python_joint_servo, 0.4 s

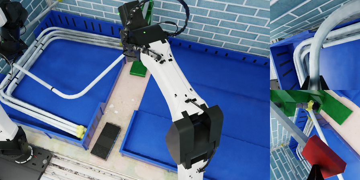R joints 39 112 116 -52 6 93, 419 12 269, 57 34 -74, -61 -43 -67, 0. L joints 18 106 97 -86 -27 -54, 288 474 176, -22 40 -89, 90 -27 -34, 13. Camera -63 -160 800, 50 17 -85, 29 -96 -1
right.servo_j([0.684, 1.952, 2.031, -0.907, 0.107, 1.617])
right.gripper.move(0.000)
left.servo_j([0.310, 1.859, 1.690, -1.495, -0.469, -0.947])
left.gripper.move(0.013)

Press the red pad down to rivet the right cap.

right.servo_j([0.676, 2.043, 2.098, -0.986, 0.092, 1.617])
left.gripper.move(0.000)
